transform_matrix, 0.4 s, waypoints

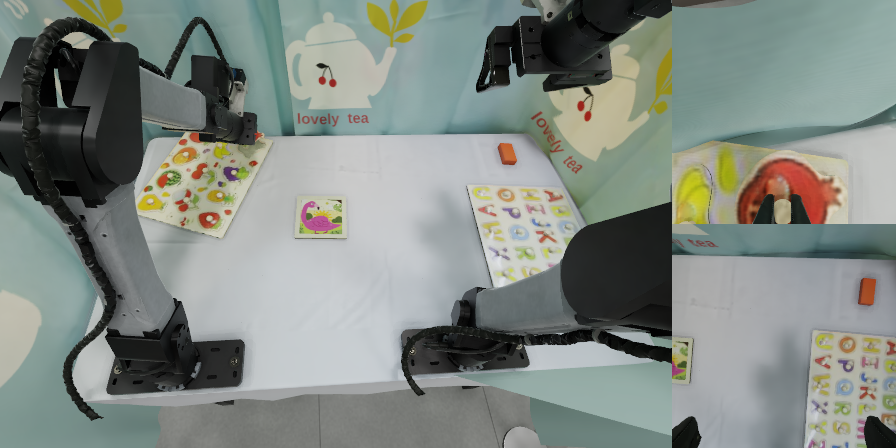R 279 -274 313, 47 1 -88, 1 -100 -1, 93. L 492 160 54, 66 -14 -74, -21 -98 0, 11. Camera -104 3 580, 54 -6 -84, -6 -100 3
right matrix: 0.885 0.007 0.466 0.279 0.003 -1.000 0.010 -0.274 0.466 -0.008 -0.885 0.313; gripper: 0.093
left matrix: 0.723 -0.208 0.659 0.492 -0.152 -0.978 -0.141 0.160 0.674 0.002 -0.739 0.054; gripper: 0.011

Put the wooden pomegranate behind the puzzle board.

right matrix: 0.884 0.007 0.467 0.279 0.003 -1.000 0.010 -0.274 0.467 -0.008 -0.884 0.313
left matrix: 0.729 -0.210 0.651 0.432 -0.159 -0.978 -0.138 0.031 0.666 -0.003 -0.746 0.055; gripper: 0.001
